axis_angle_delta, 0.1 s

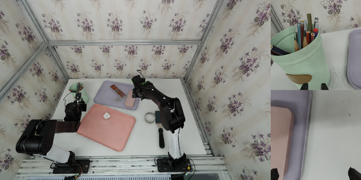R 454 -128 118, 47 -8 -88, -14 -99 2, 84. L 407 324 138, 96 16 -22, 10 -96 -26, 13. Camera -138 -63 878, 65 -2 -76, -2 -100 1

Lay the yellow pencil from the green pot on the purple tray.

right position: -1.0 -3.6 2.7; rotation: 0.08 -0.37 0.93 9.2; gripper: 8.5
left position: 1.0 -0.1 3.6; rotation: 0.32 -0.85 -0.41 7.3; gripper: 1.2
